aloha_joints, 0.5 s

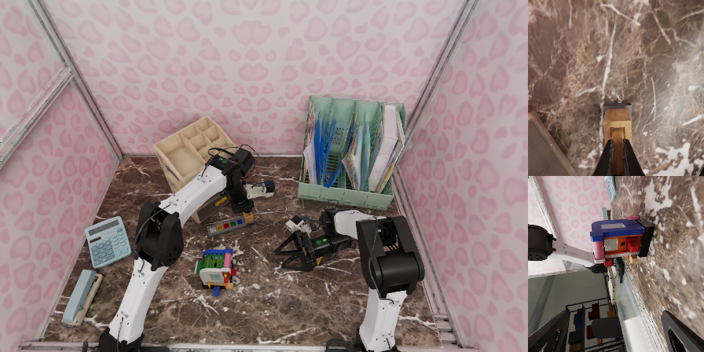R joints 10 110 59 -59 -76 -18, 242 -99 118, -24 95 -22, 0 -23 -97, 95. L joints -30 140 129 -68 10 42, 434 16 79, 7 -24 -97, -96 -28 1, 11. Camera -103 -57 912, 63 2 -77, 1 -100 -1
[-0.522, 2.445, 2.257, -1.193, 0.177, 0.738, 0.12, 0.177, 1.925, 1.025, -1.024, -1.334, -0.306, 0.99]

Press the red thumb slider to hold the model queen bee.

[-0.522, 2.441, 2.240, -1.178, 0.177, 0.738, 0.00, 0.177, 1.925, 1.025, -1.024, -1.334, -0.306, 1.00]
